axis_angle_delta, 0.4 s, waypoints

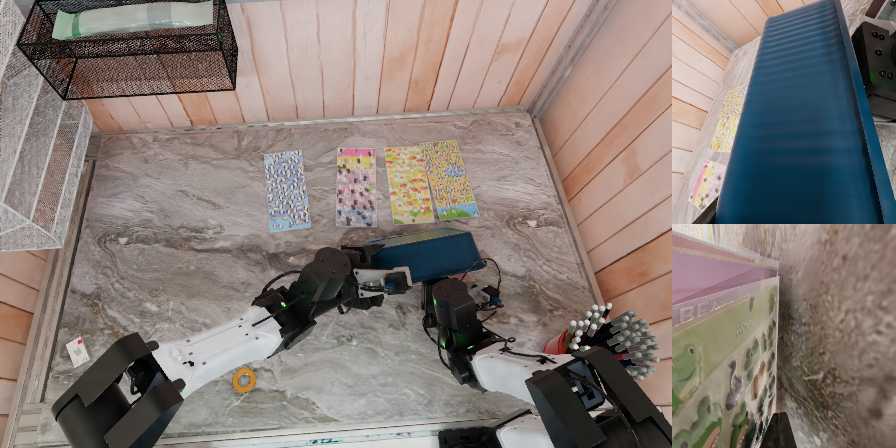R 315 -236 24, 79 3 -62, -62 -3 -79, 0. L 320 -129 129, 47 -76 -45, -81 -16 -56, 64. Camera 55 -32 861, 43 -2 -90, -7 -100 -1

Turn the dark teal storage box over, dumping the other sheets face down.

right position: -5.9 -0.9 -1.2; rotation: -0.10 0.68 0.72 10.4; gripper: 0.0
left position: -1.2 0.0 -0.8; rotation: 0.20 -0.94 0.27 12.5; gripper: 2.9
